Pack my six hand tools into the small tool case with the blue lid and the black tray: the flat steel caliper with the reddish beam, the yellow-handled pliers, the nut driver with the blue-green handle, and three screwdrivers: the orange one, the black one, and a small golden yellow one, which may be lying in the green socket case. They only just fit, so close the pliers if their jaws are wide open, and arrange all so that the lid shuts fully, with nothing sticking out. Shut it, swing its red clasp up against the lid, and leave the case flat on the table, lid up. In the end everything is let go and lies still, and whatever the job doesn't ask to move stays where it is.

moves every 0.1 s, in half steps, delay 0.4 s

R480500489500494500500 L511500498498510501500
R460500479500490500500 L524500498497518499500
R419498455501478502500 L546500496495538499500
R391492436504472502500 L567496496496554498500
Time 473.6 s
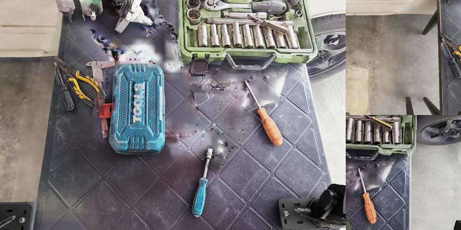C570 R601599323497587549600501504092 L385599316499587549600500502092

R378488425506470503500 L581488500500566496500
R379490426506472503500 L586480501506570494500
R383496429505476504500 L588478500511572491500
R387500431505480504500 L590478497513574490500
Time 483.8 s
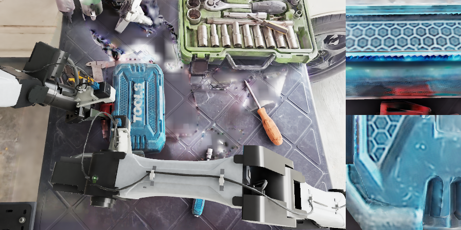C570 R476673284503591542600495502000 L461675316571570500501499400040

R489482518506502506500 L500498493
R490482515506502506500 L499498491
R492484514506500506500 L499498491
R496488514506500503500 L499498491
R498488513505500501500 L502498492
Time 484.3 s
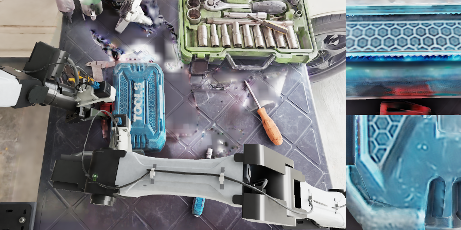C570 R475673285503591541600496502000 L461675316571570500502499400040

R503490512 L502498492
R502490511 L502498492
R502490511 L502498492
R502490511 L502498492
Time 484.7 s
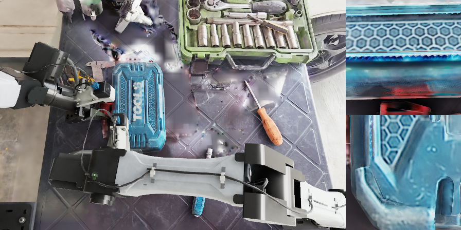C570 R474672285501591541600498502000 L460675316571571501502499400040

R502490511 L502498492
R501492509 L503498494
R501492509 L503498494
R501492509 L503500494
R501492509 L503498494
R500492507 L503500494
R500492507 L503498494
R500494507 L503500494
R500494507 L504500495
R500494507 L504500495
R500494507 L503500494
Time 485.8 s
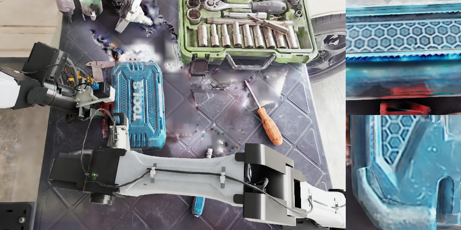C570 R474672285502591542600497503000 L460674316571571502502500400039

R500494507 L504500495
R500494507 L504500495
R500494507 L501500495
R500494507 L502500496
R499494505 L504500495
R500488507 L502500496
R499482510 L502500496
R499474510 L502500496
R496470509
R499466510511502503500
R501462509518502503500
R503460510530502504500
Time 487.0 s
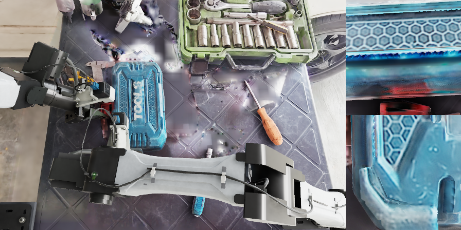C570 R474671285502591542600496503000 L460674316571570501502500400039

R505456509541502504500 L502502496
R508454507549502504500
R515458505553502504500 L502502496
R516462504553504504500 L501502497
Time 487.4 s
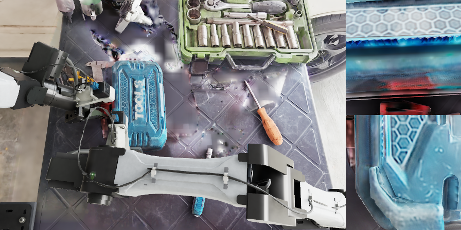C570 R474669285502590544600496503000 L460674316571570501502500400039

R518466503552504502500
R517474502538504501500
R514484501524502502500
R513492499512502500500
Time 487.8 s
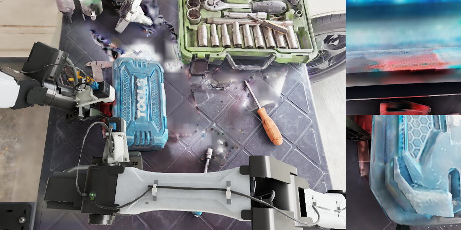C570 R474663286500576564600497503000 L460674316571570501502500400039

R516500495
R516504491
R514508488
R514512485
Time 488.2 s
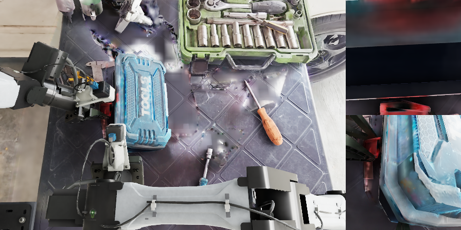C570 R474660287500566575600498502000 L460674316572570501502500400039

R513514486
R510516485495500499500
R505518485494498497500
R503516485494498497500
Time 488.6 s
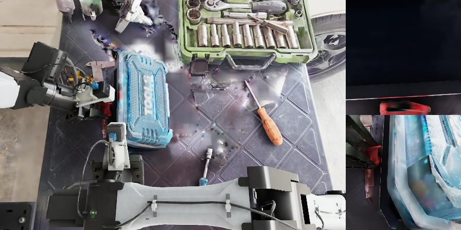C570 R475658288500563578600499501000 L461674316572570501501500400039

R498512485493498500500
R496512486493498500500
R497510488495498499500
R498508489
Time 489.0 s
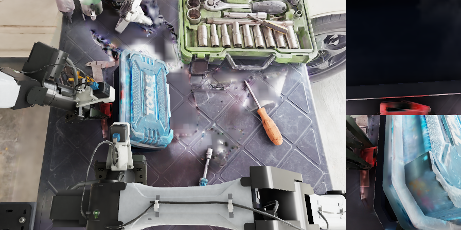C570 R476658288501562578600498501000 L461674316572570501501500400039

R497506490
R498506492
R498506492
R499506494
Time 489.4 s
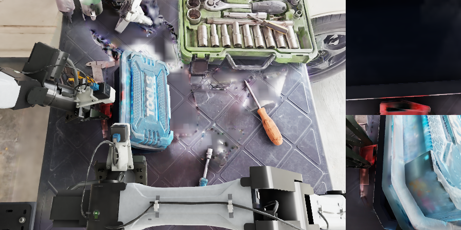C570 R476659288501563577600498501000 L461674316572570500500501400039

R500504496
R499504498
R499504498
R499504498
R499504498
R499504498
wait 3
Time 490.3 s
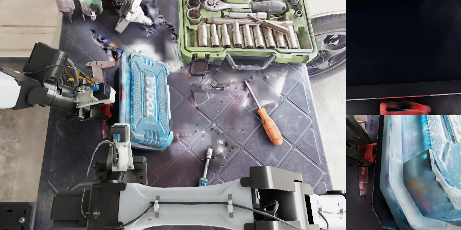C570 R477659287501564577600498501000 L461674315572570500500500400039

hold
R502506508519496501500
R506508518539492500500
R515492526555494496500
R518462531563494496500
R522434526553496500500
R538420518539498496500
R542402513526500501500
R545394514518500508500 L498502504
